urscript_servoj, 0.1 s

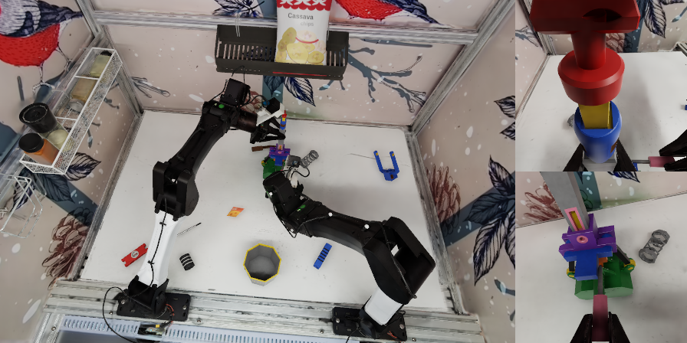R joints 48 101 59 5 36 37, 386 -38 135, 86 7 -51, -4 -98 -20, 12. L joints -19 141 142 -50 62 48, 487 -24 231, -1 -92 -38, -100 2 -1, 18. Camera -92 14 935, 53 3 -85, 8 -100 1
servoj([0.8301, 1.7647, 1.0320, 0.0841, 0.6270, 0.6540]) # right
rq_move(221) # right
servoj([-0.3303, 2.4649, 2.4722, -0.8791, 1.0843, 0.8350]) # left
rq_move(204) # left

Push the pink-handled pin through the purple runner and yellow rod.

servoj([0.8300, 1.7608, 1.0630, 0.1341, 0.5958, 0.6477]) # right
rq_move(255) # right
rq_move(241) # left
